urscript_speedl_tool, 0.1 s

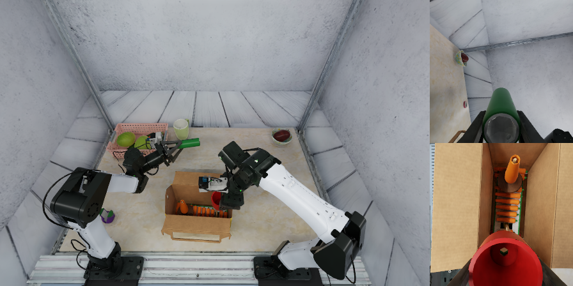R 27 645 313, -41 91 0, 1 0 100, 62. L -140 628 542, 84 -14 52, -6 -98 -17, 35. Camera 875, 0 75 66, 100 -1 0

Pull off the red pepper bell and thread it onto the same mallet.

speedl(in_tool([0.020, 0.017, 0.004, 0.02, -0.01, 0.02]), a=5) # right
rq_move(100) # right
speedl(in_tool([0.000, 0.000, 0.000, 0.00, 0.00, 0.00]), a=5) # left
rq_move(174) # left
